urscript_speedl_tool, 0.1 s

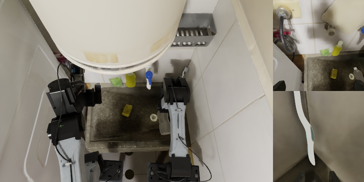R 269 1023 537, 60 40 69, 76 0 -65, 35. L -179 619 325, 4 56 83, 100 -1 -5, 92. Camera 1097, 1 90 44, 100 -1 0

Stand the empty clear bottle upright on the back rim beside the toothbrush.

speedl(in_tool([0.000, 0.000, -0.012, 0.02, -0.01, -0.02]), a=5) # right
rq_move(158) # right
speedl(in_tool([0.000, 0.000, 0.000, 0.00, 0.00, 0.00]), a=5) # left
rq_move(0) # left
